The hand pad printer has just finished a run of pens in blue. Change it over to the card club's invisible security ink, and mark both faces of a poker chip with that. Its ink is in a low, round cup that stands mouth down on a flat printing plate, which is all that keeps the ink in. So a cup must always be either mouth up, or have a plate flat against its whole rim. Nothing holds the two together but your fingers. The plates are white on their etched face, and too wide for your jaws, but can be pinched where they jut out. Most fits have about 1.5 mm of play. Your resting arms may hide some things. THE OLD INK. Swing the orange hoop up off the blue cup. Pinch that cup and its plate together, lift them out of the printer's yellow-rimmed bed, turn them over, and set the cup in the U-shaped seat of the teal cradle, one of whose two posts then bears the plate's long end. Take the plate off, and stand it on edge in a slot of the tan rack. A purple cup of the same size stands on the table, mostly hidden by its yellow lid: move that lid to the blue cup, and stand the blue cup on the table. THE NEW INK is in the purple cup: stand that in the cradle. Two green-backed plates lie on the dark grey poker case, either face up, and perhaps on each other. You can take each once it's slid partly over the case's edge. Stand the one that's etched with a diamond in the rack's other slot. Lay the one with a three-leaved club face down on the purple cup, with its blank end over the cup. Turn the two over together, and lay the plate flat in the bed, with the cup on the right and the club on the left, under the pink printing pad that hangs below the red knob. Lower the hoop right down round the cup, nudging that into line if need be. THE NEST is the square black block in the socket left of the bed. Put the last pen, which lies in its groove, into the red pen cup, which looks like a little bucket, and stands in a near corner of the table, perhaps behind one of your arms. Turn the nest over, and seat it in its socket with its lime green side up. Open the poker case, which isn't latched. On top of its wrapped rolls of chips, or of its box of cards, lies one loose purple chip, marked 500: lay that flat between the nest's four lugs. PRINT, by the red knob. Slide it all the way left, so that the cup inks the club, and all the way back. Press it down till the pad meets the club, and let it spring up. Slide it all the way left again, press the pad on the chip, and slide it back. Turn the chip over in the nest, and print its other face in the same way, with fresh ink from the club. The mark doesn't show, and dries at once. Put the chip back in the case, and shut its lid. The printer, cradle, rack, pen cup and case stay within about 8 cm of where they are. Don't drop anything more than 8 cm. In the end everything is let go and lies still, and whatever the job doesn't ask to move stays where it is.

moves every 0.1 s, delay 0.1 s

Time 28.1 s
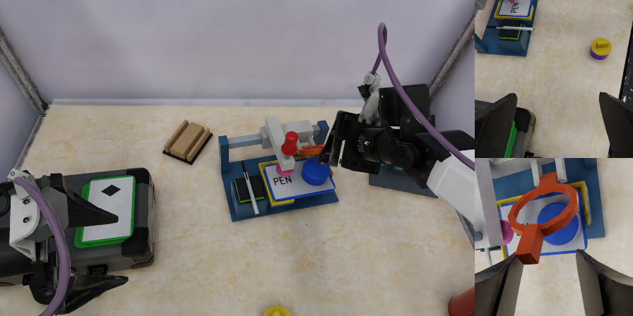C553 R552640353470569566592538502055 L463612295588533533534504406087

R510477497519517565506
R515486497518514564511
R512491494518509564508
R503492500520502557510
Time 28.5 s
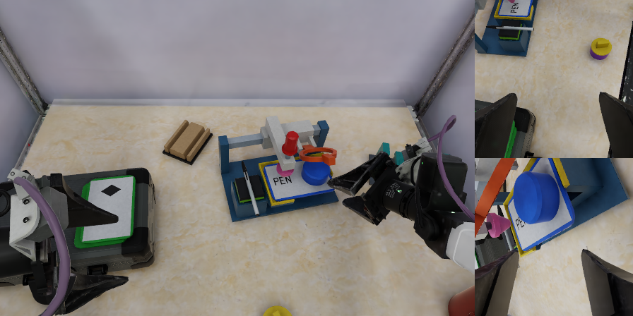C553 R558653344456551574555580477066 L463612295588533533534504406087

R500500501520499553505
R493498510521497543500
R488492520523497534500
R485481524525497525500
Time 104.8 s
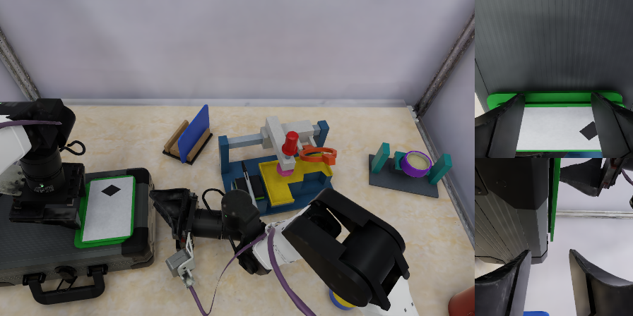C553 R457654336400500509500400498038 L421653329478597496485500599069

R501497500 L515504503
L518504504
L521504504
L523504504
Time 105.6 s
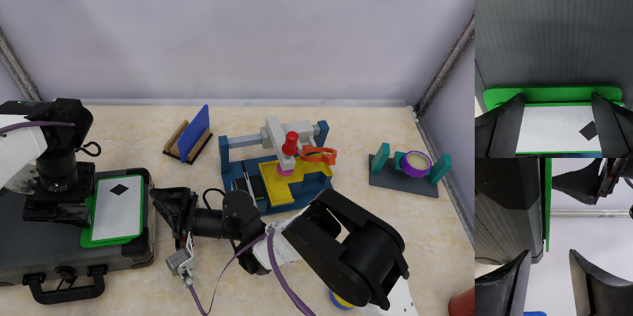C553 R457653336400498509502400499038 L426653330474597497485499599069

L522504505500499497500
L521504505500499497500
L521504505500499497500
L522504505500500497500
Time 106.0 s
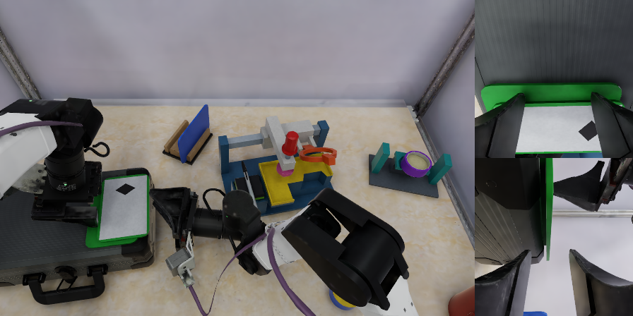C553 R457653336400498509502400499038 L429653330474597497484499599069

L521504505499500497500
L520504505499500497500
L517504505499500497500
L515504505500500497500
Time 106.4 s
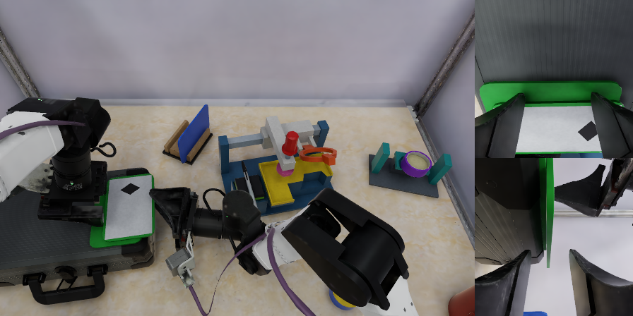C553 R457653336400498509502400499038 L431653330474597497484499599069

L514504505500500497500
L514504505500500497500
L514504505500501497500
L514504505500501497500
L514504505500501497500
L514504505500501497500
L514504505500501497500
L513504505500501497500
L513504505500501497500
L513504504500501497500
L514504505500501497500
R499500500 L515503505500501497500
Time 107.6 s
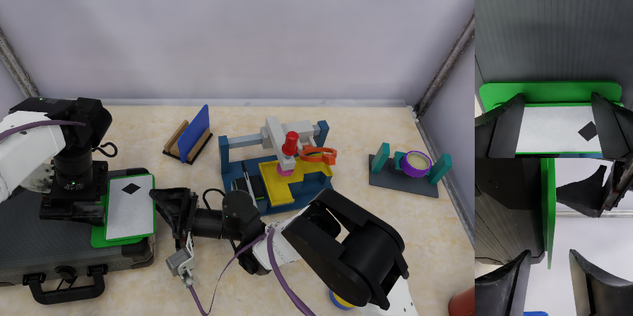C553 R457654336400499509501400499038 L432653330474597496483499599069

R498500500 L516503505500501497500
R497499500 L518503505500501497500
R496499500 L518503505500501497500
R496497500 L517503505500501497500
R496497499 L515503505500500497500
R497496500 L514503505500500497500
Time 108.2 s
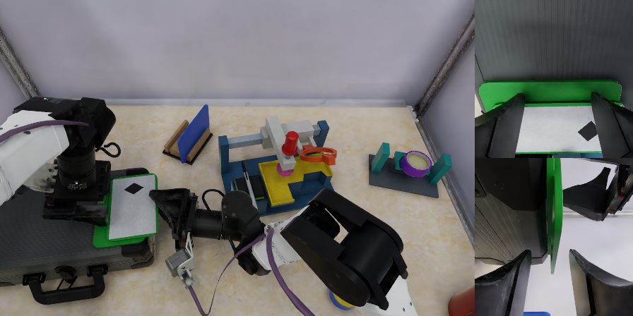C553 R456654336400499509501400500038 L433653331474597496484499599069

R497496500 L513503505500500497500
R497496500 L513503505500501497500
R497496500 L512503505500501497500
R498496500 L510503504
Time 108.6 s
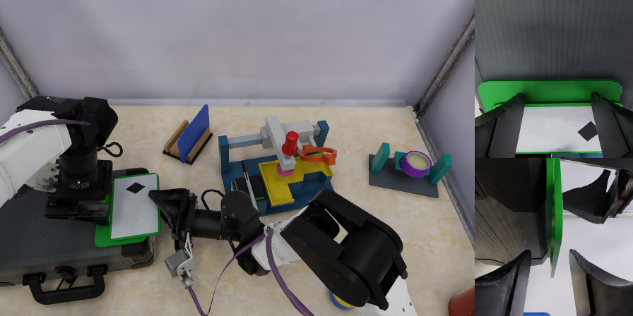C553 R456654336400499510501400499038 L434653331475597496483499599069

R499497500 L509503503
L508503502
L507503502
L507503502
L507503502
L507503502
L507503502
L506503502
L506503502
L506503502
L506503502
L506503502
L506503502
L506503502
L506503502
R502499501 L506503502
R502498501 L506503502
R503498501 L506503502
R503498501 L506503502
R503498501 L506503502
R503498501 L506503502
R503498501 L506503502
R503498501500500500462 L506503502
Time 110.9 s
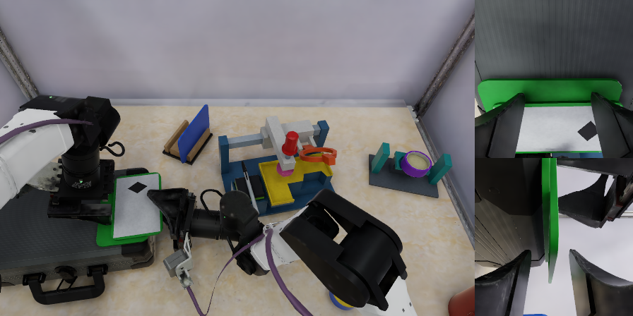C553 R456654336400499509501400499038 L435653331475597496483499599069

R503498500500500500462 L506503502
R502498499500500500475 L506503502
R502498499 L506503502
R501499499 L506503502
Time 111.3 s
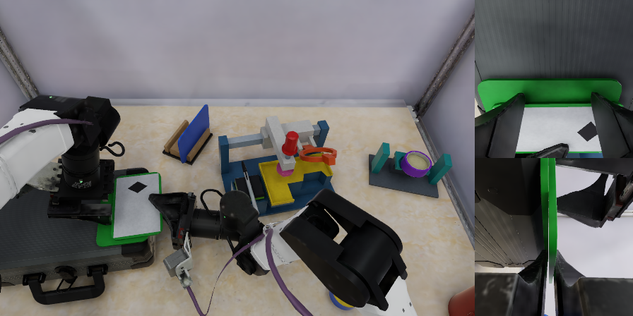C553 R456654336400499509501400500004 L435653331475597496483499599070

R502498499 L506503502
R501499498 L506503502
L506503502
L506503502
L506503502
L506503502
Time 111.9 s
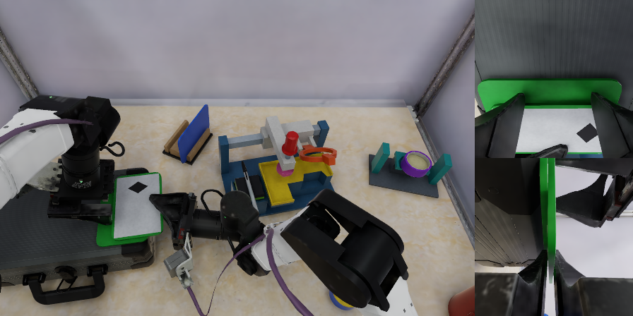C553 R456653335400499509501400499004 L435653331475597496483499599070

L506503502
L506503502
L506503502
L506503502
L506503502
L506503502
L506503502
L506503502
L505498502
L503493502
L500479501501502496500
L497465500502503495500
R504496500 L500443501507508486495
R508493499 L502425500512514478495
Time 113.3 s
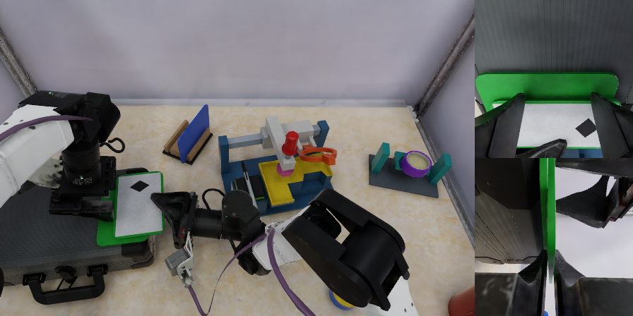C553 R457653336401499510501400499004 L437651333479598498484499599069

R517481501497504501497 L503415497519522470488
R523468504494507502497 L507407493526529465491
R528447518484519507497 L514411492534535466487
R531430532475530511497 L519417495541539468492
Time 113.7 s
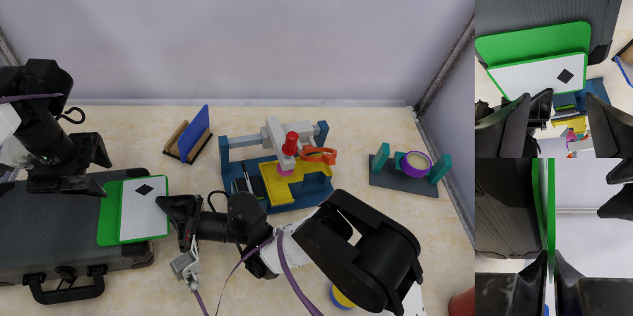C553 R461651334401501512499400503004 L438632335509599514497486599056

R532425542468539516497 L522429498547541473488
R532430546463543518497 L521440500551542477492
R527454540465538516497 L520451502554540483488
R518473532469530514497 L519454506557538486493
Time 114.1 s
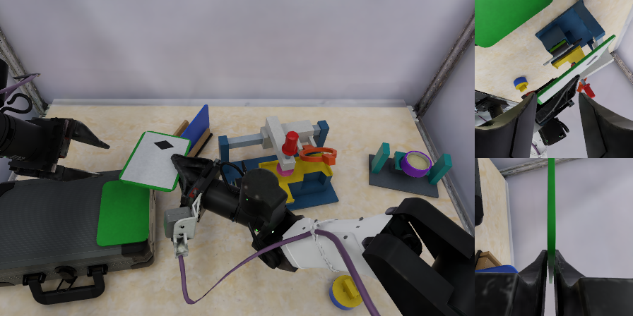C553 R471625345410494543517404523004 L444616335544581538518450585043

R509490521479520509497 L521464510552531491493
R505499514486512506497 L522470514546524495500
R500498507493507504497 L518477515534515498500
R497491504497504505497 L515480513525509500500
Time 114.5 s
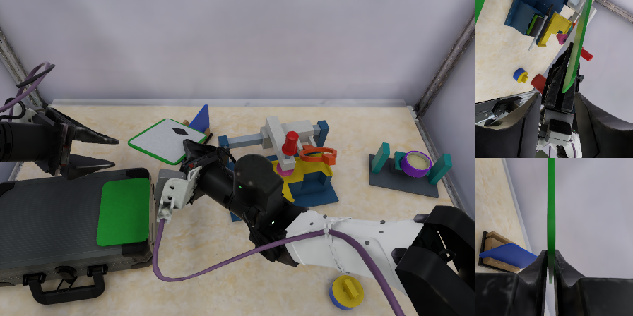C553 R475623351421501561528412537004 L450614338564559549528422556035

R495486503500502506497 L510479508519506501500
R494483502501501506497 L504482504515503501500
R494483502502501506497 L500485501511502501500
R495487501502500504497 L498487499509501501500
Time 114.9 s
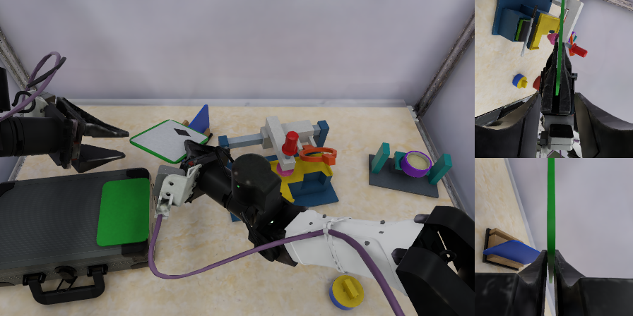C553 R475623351422501563530413539004 L453612341567552552530416545035

R497493501 L498486498509501501500
R499498501 L498486498508501501500
L498487498508501501500
L499488497506501501500
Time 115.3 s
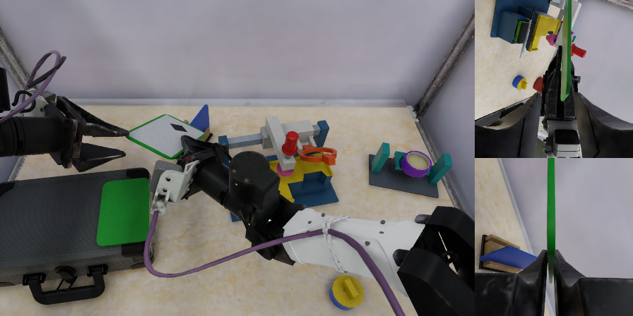C553 R474620351422499563532413538004 L453611341568551553530415542035

L499492497505501501500
R500502501 L500497498
R500503501 L499501500
R500504501 L499503501
